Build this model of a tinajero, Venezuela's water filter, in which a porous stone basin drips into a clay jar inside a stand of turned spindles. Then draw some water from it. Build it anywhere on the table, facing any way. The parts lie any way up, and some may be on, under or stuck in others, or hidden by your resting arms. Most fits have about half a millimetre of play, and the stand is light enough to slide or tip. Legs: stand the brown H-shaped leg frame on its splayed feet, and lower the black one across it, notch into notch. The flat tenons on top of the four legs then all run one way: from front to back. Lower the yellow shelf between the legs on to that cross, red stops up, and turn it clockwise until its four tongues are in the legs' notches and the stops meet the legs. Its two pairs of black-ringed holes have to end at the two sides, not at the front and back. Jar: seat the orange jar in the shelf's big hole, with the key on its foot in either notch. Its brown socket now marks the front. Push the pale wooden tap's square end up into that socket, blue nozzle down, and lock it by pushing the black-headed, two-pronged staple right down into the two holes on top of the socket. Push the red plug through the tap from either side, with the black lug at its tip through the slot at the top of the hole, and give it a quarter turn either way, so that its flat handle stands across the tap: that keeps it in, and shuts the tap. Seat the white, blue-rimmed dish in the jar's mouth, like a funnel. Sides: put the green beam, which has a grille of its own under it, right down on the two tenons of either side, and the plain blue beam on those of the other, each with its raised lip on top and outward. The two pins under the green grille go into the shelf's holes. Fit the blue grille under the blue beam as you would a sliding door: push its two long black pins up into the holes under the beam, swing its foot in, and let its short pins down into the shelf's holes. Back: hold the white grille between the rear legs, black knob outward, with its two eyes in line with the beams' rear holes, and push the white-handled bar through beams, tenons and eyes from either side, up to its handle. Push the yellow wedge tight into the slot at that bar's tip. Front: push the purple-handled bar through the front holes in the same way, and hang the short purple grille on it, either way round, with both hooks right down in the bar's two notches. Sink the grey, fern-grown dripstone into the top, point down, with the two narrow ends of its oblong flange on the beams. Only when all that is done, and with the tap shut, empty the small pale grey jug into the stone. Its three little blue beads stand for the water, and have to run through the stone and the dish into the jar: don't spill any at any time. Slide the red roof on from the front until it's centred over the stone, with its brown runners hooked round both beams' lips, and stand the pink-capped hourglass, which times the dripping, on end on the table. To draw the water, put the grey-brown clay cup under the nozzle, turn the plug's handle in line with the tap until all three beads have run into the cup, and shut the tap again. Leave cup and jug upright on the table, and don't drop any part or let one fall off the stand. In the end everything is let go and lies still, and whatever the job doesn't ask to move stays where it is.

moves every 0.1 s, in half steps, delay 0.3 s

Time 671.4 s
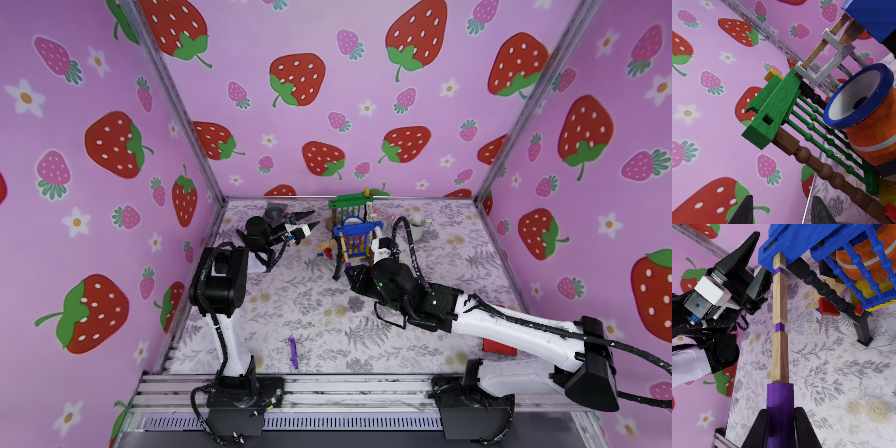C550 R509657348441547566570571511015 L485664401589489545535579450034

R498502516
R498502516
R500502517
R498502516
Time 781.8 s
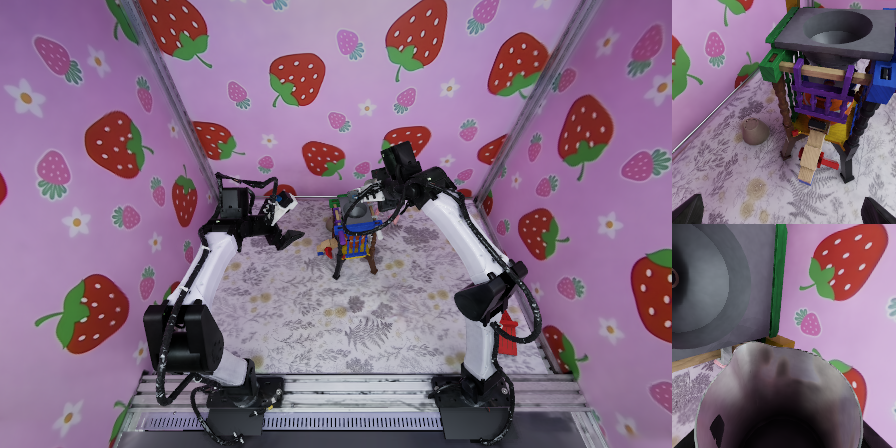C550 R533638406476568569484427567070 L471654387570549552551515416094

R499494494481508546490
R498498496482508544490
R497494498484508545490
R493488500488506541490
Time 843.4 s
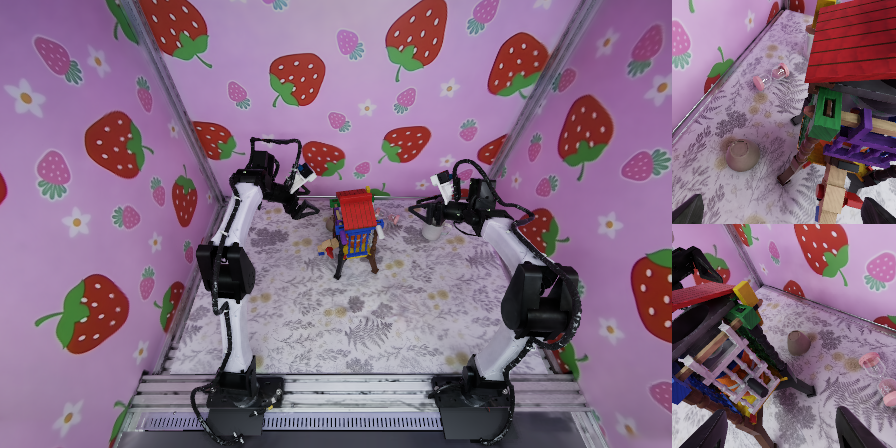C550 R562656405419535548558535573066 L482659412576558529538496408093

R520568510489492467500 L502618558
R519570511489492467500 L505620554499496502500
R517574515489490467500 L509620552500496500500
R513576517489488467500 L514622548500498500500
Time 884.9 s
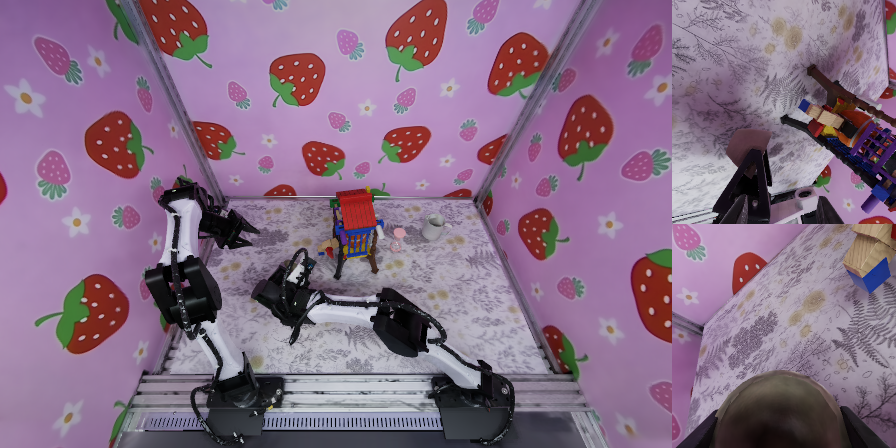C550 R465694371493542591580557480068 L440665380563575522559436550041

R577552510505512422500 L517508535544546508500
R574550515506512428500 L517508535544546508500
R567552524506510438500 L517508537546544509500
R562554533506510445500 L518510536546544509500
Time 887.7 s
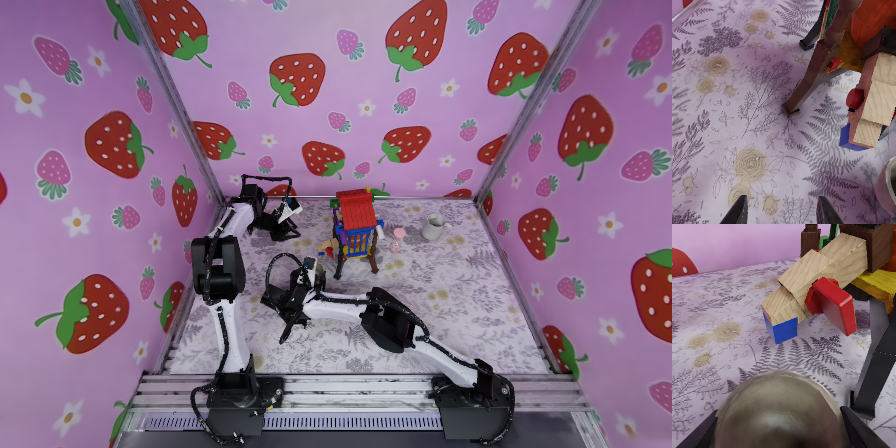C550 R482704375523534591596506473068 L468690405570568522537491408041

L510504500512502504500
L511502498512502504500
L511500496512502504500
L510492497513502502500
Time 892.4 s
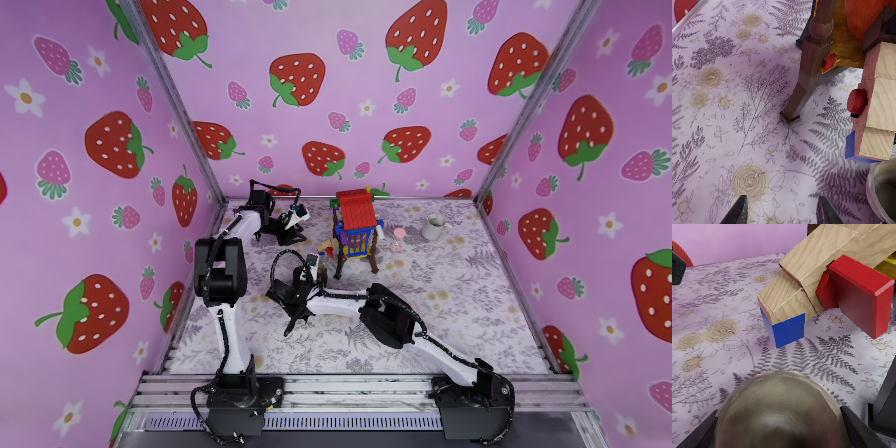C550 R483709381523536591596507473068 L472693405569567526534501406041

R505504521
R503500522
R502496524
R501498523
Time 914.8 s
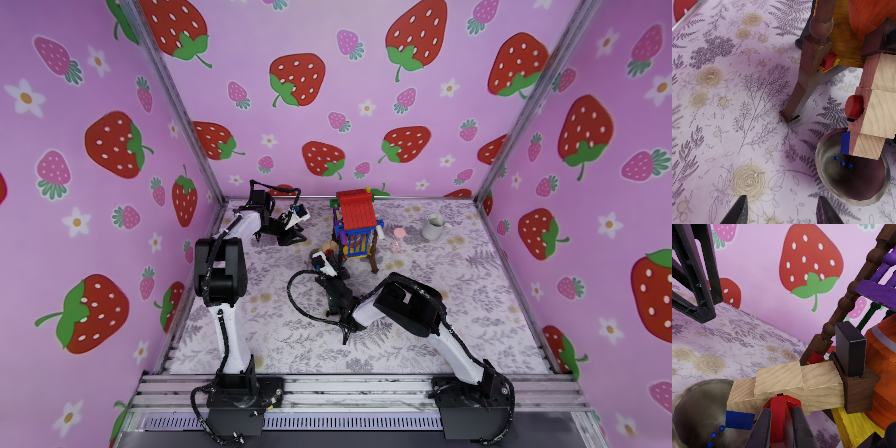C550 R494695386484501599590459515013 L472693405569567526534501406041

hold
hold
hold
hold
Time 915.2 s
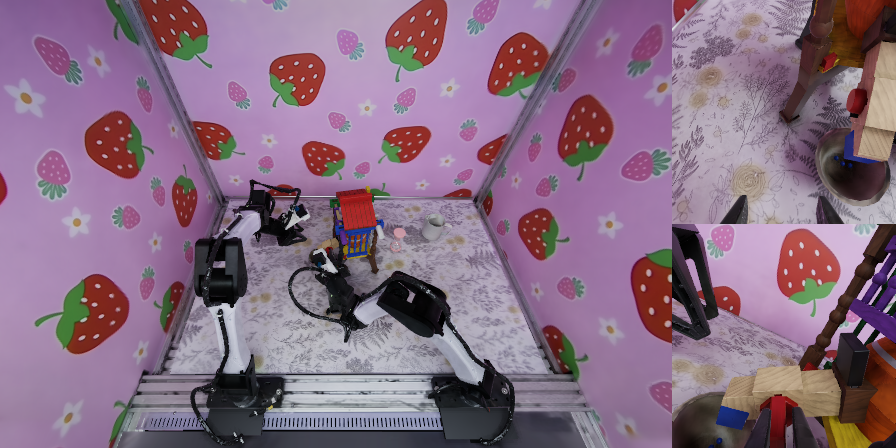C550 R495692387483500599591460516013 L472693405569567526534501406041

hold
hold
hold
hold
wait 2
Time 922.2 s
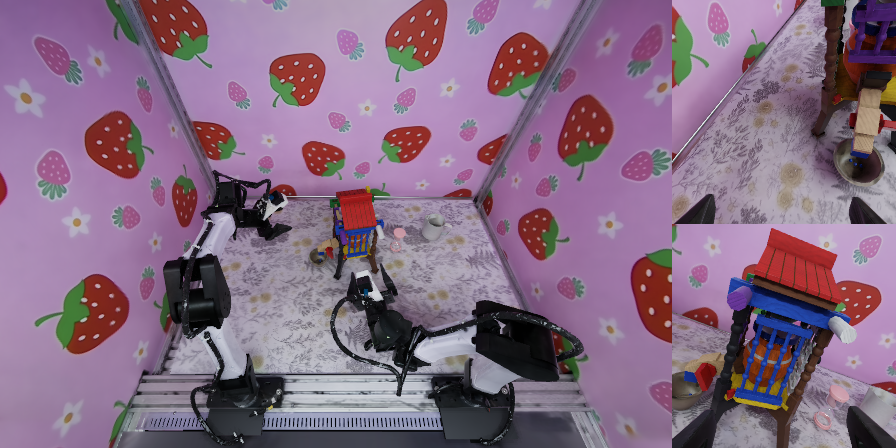C550 R523667354486495599594468512079 L460669403572552546542520412079

R497508500 L497474498510500500500
R497504500 L498480499507500500500
L500492500
hold
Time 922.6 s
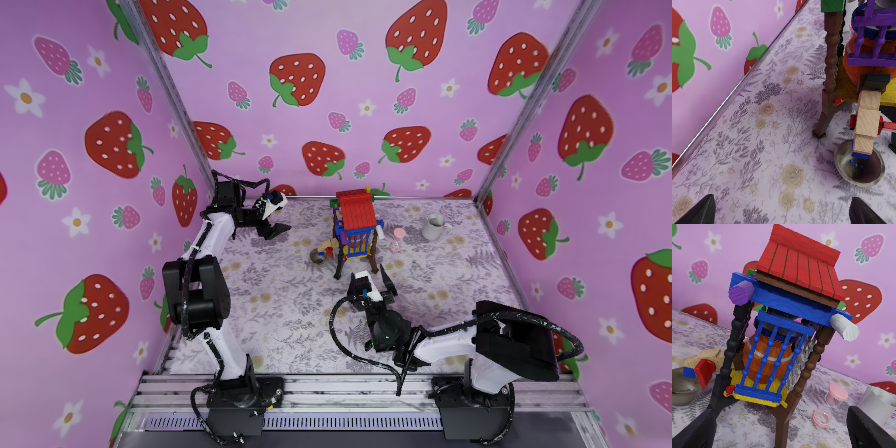C550 R523668354486497599593465512079 L459666403572551548543522412079

L500506500
L500506500
L500506500
L499504502
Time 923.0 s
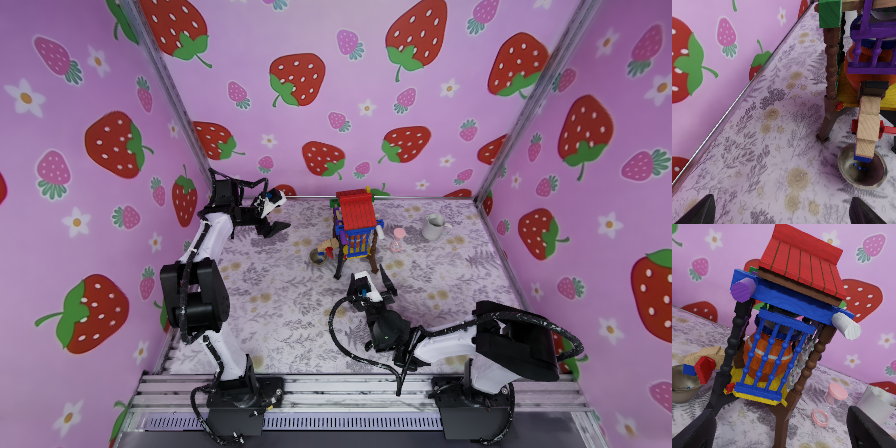C550 R523668354486497599593465512079 L459664403572550549542524413079

L499504502
L499504502
L500504500
L500504500
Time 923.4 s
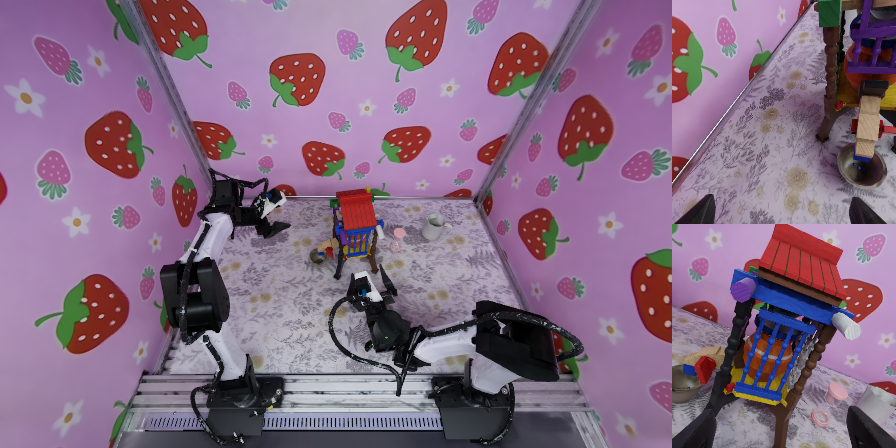C550 R523668354486497599593465512079 L459664403572550549542524413079

L499504502
hold
hold
hold
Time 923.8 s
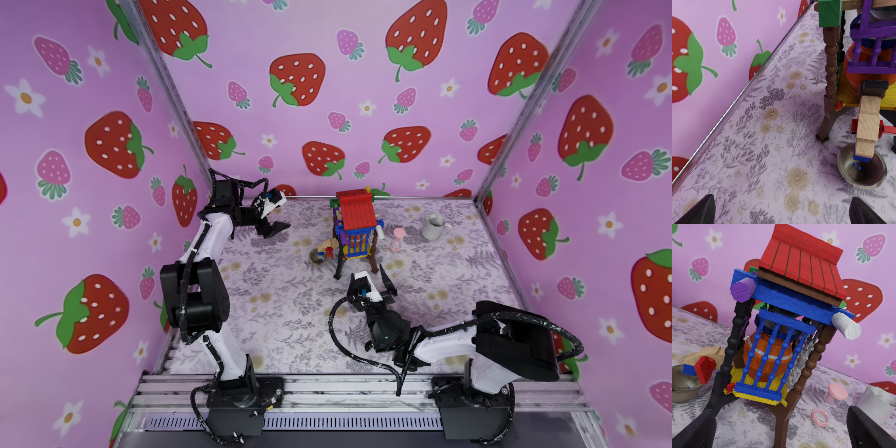C550 R523668354486497599593465512079 L459664403572550549542524413079

hold
hold
hold
hold
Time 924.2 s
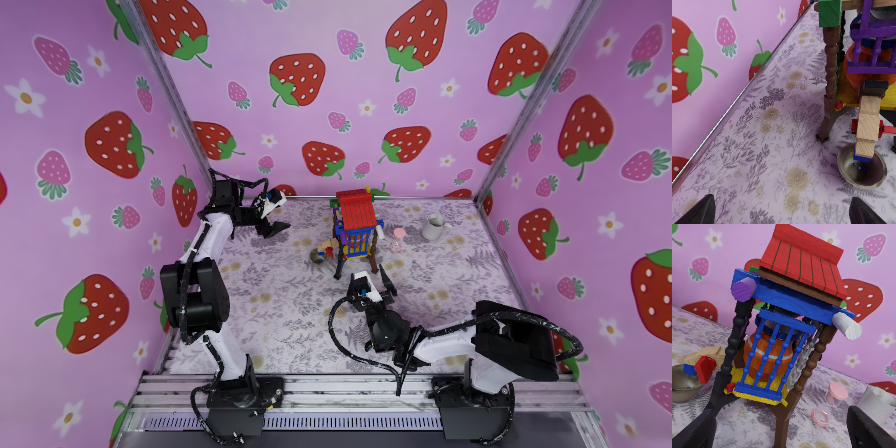C550 R522668354486497599593465512079 L459664403572550549542524413079

done
